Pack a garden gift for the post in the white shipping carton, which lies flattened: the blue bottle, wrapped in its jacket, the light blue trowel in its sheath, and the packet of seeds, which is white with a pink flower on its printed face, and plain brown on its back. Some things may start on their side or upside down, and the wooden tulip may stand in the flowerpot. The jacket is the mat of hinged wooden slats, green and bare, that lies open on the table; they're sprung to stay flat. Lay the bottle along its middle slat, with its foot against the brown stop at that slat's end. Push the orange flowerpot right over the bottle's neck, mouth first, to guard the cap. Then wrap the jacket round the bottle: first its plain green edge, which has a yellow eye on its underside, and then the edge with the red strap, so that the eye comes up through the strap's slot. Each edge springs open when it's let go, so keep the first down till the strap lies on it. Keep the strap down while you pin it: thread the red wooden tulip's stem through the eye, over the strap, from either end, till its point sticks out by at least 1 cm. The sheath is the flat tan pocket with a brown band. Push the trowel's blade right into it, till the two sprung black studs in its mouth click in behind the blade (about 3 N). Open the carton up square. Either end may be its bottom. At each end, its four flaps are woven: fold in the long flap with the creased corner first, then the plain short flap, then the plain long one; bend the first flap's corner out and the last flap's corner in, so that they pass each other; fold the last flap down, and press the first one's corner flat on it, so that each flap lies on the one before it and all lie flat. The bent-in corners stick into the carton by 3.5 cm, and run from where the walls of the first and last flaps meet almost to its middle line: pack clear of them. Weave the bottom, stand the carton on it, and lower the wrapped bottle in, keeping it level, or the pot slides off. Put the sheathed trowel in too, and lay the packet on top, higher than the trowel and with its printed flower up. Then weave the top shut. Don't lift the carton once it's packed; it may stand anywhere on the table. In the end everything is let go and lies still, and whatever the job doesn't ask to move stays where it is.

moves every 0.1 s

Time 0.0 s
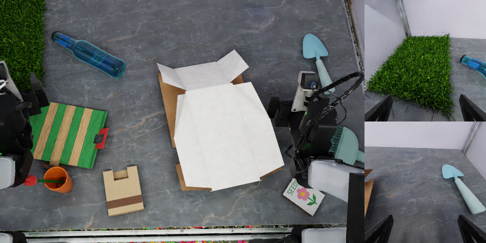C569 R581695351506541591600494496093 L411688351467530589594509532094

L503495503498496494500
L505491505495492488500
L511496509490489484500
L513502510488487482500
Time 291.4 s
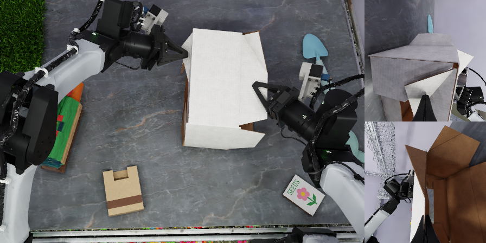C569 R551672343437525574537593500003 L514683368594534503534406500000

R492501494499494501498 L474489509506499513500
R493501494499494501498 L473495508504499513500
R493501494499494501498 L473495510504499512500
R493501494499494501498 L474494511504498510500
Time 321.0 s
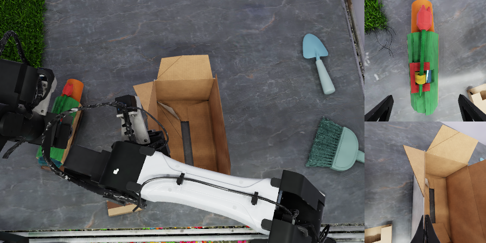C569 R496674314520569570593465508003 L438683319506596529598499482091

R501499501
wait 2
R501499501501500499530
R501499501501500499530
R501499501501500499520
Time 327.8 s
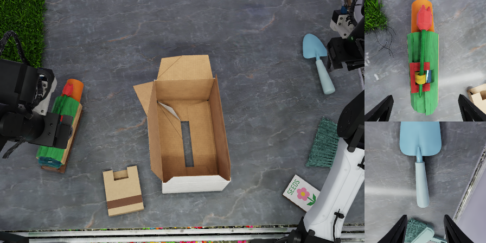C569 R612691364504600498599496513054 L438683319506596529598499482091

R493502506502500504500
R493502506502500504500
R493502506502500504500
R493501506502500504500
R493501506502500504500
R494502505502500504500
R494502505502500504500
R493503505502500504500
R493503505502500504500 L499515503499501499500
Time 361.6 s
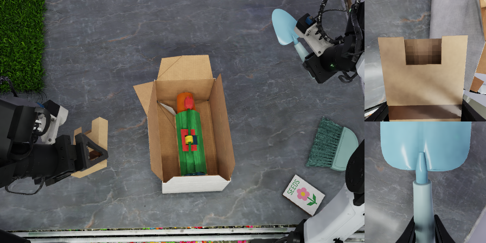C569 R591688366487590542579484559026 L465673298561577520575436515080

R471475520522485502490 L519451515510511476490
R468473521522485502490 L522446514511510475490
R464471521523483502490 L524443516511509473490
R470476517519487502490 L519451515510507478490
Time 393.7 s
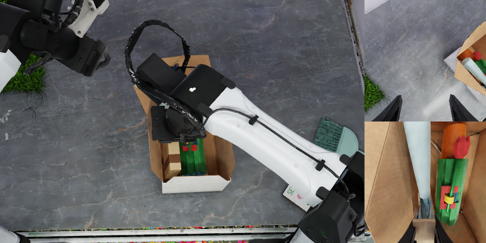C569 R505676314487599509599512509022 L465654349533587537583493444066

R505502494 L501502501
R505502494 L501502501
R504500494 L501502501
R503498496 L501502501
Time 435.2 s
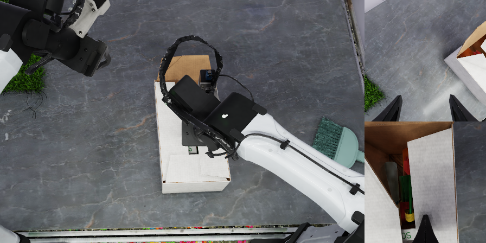C569 R522681319500594535600500501000 L465655349533587537582493444066

R499501502
R499501502
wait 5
R501486497501500500500
R502472493
R504462490503501500500
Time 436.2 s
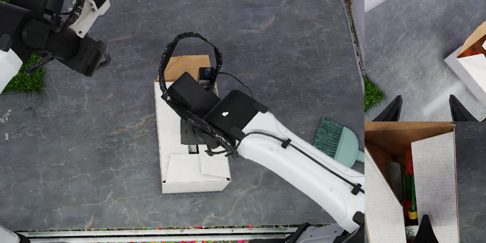C569 R521677319498594535600501502000 L465655349533587537582493444066

R501467503499494502500
R500477515493488504500
R498484529493486505500
R496492537494486504500
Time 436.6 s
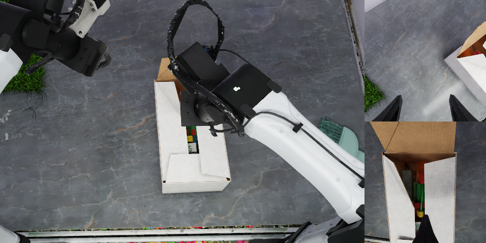C569 R519670327489594531599508509000 L465655349533587537582493444066

R493497531495486503500
R490498530498486504500
R488498533500486506500
R487499536502486507500
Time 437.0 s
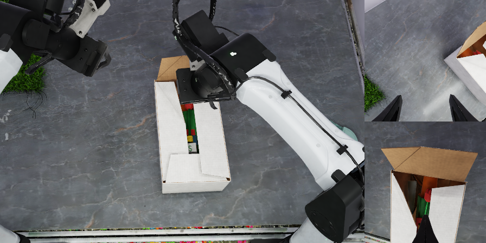C569 R516671338482595525597513521000 L465655349533587537582493444066

R489498530502489507500
R492511518501491505500
R494523507499493502500
R496523503499495501500
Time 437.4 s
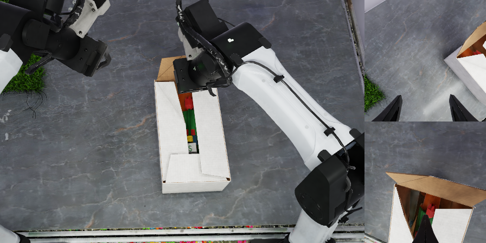C569 R513675344476594523594518528000 L465655349533587537582493444066

R496525503499498499500
R495520504501500498500
R489504499502501498500
R486491494503502498500
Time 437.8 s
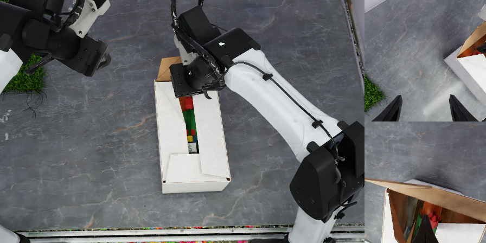C569 R512680344476595521594517529000 L465655349533587537582493444066

R480484489502501498500
R479480488502502498500
R482485488501503498500
R483492486500503498500
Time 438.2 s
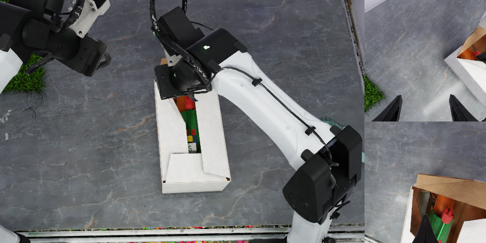C569 R505676342476594524594516531000 L465655349533587537582493444066

R493482486500502500500
R503469488501502502500
R510459490502502503500
R518452494503501505500
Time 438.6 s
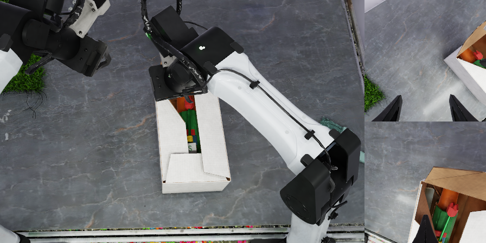C569 R502671339476594523594516531000 L465655349533587537582493444066

R525446498505501507500
R526450500505501507500
R531464510506500506500 L514502504501499500500
R533479516507499505500 L529505508
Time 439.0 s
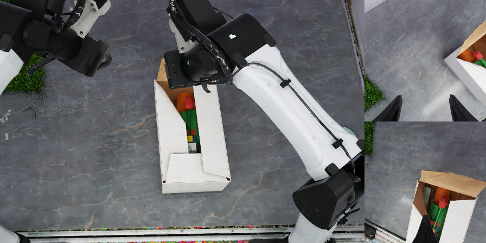C569 R509661342470592527593521530000 L467655349533587536582493443066

R535489522507499505500 L540507512503499500500
R534497525506499504500 L540507514503498500500
R529500527506498504500 L535505514503497500500
R526504527505497503500 L532501514503496499500
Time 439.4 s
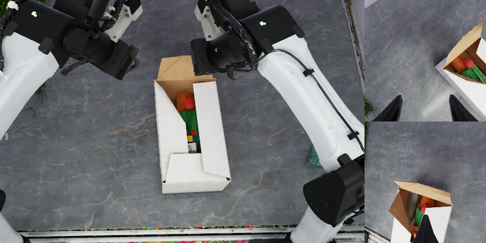C569 R520662350468590529593523528000 L481659350533587535581493441066

R519504521504496503500 L524499512503496499500
R521507522504497503500 L527501510503496499500
R523510524504497503500 L530503510502496499500
R527512527504498503500 L536504510502497499500
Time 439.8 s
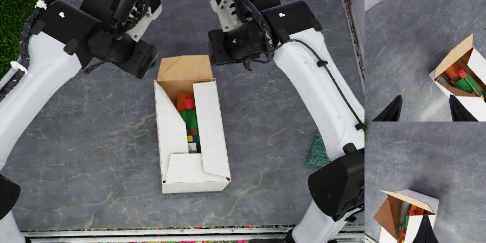C569 R527664356466588531592525530000 L489659352533587537581493442066

R530513530505498503500 L536507508501497500500
R529514530505497504500 L534510504499497502500
R527515529505497504500 L530510503498497503500
R522516526506497504500 L518506502499497502500
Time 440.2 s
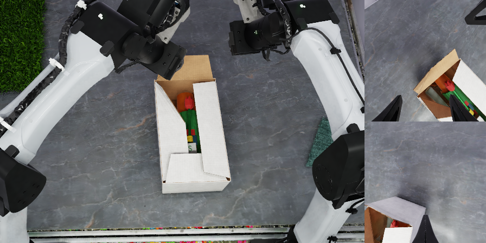C569 R539669367463586535591527530000 L503662353534587536580493440066

R517517520506497504500 L504504501499497501500
R512515516506497504500 L495501501499497501500
R509511514506497504500 L494499502
R508508514505498504500 L495498501
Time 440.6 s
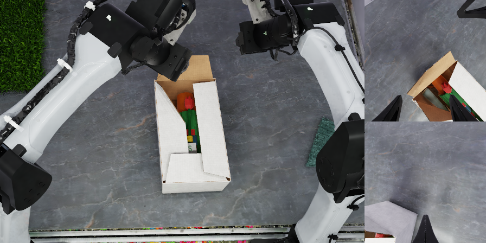C569 R543674371460584537590529532000 L505663352534587535580493440066

R507507511505498504500 L495498501500498500500
R505506509504499503500 L495497502
R503501504503499502500 L496497502
R501495502 L495497503
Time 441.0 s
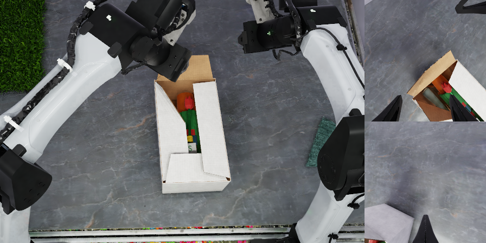C569 R545675374458582539589530534000 L505663352534587535580493441066

R500492501502500500500 L495497503
R500490500 L495497503
R500490500 L495497503
R501490500 L495497503
R501491500 L495497503
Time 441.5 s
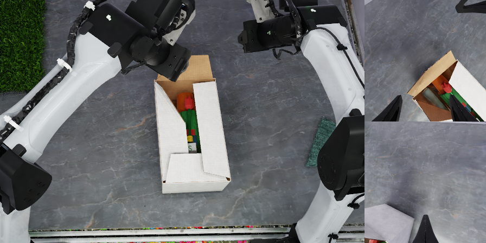C569 R545675374457581540589530534000 L505663352534587535580492441066

R501491500 L496497502
R501491500 L497497501
R501492500 L497497501
R501493499 L497497501
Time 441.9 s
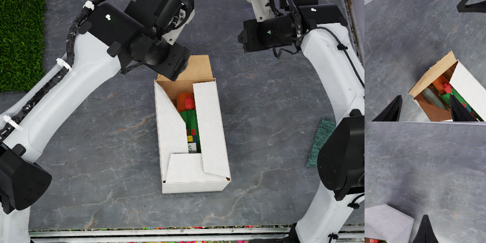C569 R545675374457581540589530534000 L504663352534587535581492441066

R501493499 L497497501
R501493499 L498497501
R501493499 L498497501
R501493499 L498497501
R501493499 L498497501
R501494499 L498497501
R501494500 L498497501
R501494500 L498497500
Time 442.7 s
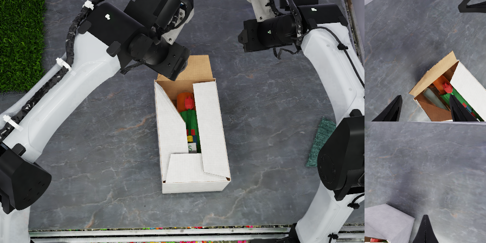C569 R545674374457581540589530534000 L504663353534587535581492442066

R501494500 L499497500
R501495500 L499497500
R501496500 L499497500
R501496500 L500497500
R501496499 L500497500
R501496500 L500497499
R501496500 L500497499
R501496499 L500498500
R501496499 L500497499
R501496499 L500497499
R501496499 L500497499
R501496499 L503511504500499500500
R501496499 L506524508499498500500
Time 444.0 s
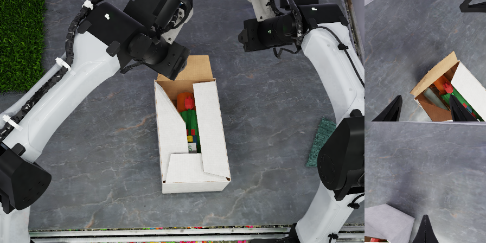C569 R545674374458581540589530534000 L504663353534587536581492442066

R501496499 L509530511
R501496499 L510534512498498500500
R500496499 L511535514
R500497499 L511537513498498500500
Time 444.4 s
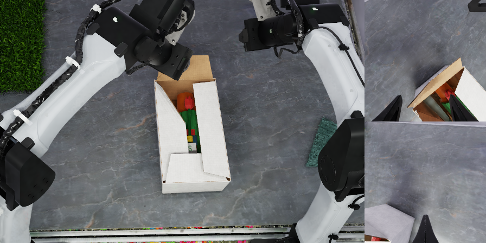C569 R545673374458581541589529534000 L506669356534587536582491444066

L508521506498492497500
L506504500498486493500
L505499497496482491493
L504497495495480490493
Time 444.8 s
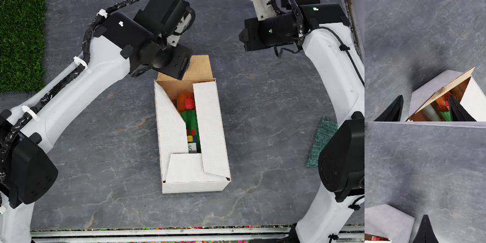C569 R545673374458581541589529534000 L506673357532587536589486456061

L504495493494479489493
L504494490494479488500
L505494490494478488500
L506495490494478488500
